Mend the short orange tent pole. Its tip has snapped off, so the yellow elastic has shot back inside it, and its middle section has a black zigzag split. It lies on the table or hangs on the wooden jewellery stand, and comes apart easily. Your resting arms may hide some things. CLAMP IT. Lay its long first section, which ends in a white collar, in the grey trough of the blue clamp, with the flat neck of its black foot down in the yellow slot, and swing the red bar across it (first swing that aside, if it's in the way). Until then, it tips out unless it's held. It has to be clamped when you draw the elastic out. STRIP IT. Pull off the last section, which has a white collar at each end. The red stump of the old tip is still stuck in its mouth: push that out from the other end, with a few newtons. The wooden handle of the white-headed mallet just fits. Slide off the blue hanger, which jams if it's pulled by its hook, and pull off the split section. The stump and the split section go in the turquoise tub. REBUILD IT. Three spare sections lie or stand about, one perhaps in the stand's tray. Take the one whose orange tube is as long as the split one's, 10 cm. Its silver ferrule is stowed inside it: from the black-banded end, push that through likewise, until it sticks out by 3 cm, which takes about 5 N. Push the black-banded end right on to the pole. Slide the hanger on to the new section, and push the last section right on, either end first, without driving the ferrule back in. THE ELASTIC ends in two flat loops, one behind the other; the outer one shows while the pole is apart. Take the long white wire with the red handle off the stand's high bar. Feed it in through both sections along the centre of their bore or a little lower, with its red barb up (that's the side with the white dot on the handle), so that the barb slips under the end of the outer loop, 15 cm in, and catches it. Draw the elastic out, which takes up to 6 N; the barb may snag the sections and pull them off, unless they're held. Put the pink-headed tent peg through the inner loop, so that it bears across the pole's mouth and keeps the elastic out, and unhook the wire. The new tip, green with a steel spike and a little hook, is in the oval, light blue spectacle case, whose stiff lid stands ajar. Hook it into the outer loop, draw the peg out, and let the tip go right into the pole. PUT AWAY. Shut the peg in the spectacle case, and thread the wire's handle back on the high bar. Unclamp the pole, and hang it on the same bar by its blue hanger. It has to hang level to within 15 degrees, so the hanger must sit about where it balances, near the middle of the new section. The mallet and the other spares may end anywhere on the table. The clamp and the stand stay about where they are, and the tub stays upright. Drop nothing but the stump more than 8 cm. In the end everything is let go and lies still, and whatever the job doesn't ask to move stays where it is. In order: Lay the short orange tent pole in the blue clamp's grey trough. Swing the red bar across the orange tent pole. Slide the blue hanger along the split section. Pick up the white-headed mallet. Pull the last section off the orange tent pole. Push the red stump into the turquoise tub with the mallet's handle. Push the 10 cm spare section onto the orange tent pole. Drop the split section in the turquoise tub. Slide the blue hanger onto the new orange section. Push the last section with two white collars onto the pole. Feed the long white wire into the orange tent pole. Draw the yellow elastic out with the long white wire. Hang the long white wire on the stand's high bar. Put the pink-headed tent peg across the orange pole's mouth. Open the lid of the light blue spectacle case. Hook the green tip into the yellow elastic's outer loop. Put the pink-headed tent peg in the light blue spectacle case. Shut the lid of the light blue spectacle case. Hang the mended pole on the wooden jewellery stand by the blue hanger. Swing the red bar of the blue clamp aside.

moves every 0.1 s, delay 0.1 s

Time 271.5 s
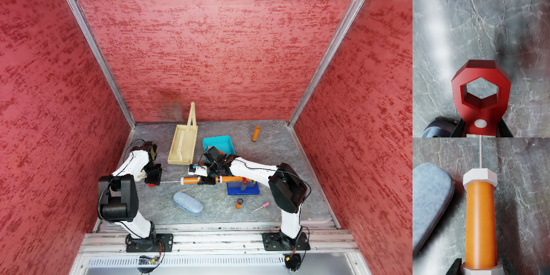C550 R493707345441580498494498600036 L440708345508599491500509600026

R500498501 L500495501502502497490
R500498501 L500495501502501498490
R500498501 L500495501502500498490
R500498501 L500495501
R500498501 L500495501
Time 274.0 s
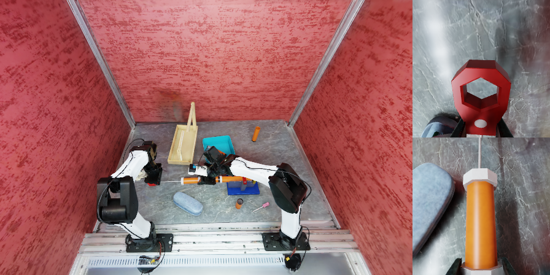C550 R493707345441581498494498600036 L442706345509599492501508600026

L511500501
L512500501
L512501501
L513501501
L513501501
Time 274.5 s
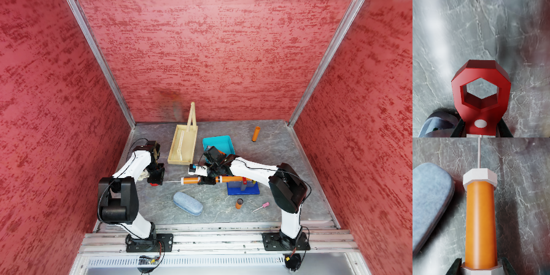C550 R493707345441581498494498600036 L445706345509599492501508600026

L513501501
L512501502
L513501502
L513501502
L513501502
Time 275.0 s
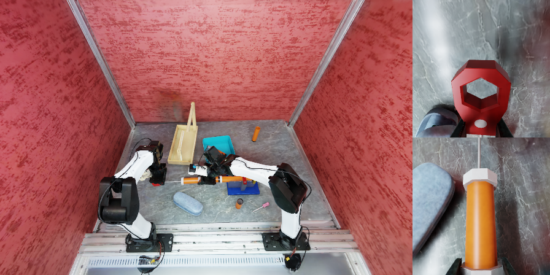C550 R493707345441581498494499600036 L448706344508599492501508600026

L513501502
L514502502
L513502503
L514502503
L514502503
